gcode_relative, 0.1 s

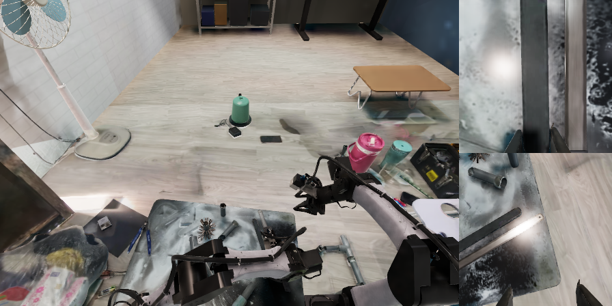R 313 -199 153, 23 62 -75, 94 -34 0, 49. L 160 -90 18, 41 8 -91, 21 -98 0, 21. Camera -84 55 848, 68 -2 -73, -3 -100 0

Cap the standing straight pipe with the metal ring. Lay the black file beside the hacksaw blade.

T1 G91 G1 X0.0 Y0.0 Z0.0 A0.0 B0.0 C0.0 S49.6
T2 G91 G1 X0.1 Y-0.1 Z-1.0 A0.0 B0.0 C0.0 S0.0
